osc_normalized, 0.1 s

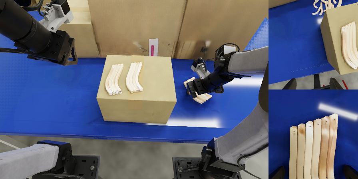R 319 -273 15, 33 10 -94, 29 -96 0, 92. L 225 196 284, 42 -11 -90, -25 -97 0, 52. Camera -79 1 556, 59 2 -80, 2 -100 -1

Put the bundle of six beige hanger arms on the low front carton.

[0.001, 0.002, -0.001, 0.000, 0.000, 0.000, -1.00, 0.000, 0.000, 0.000, 0.000, 0.000, 0.000, -0.14]
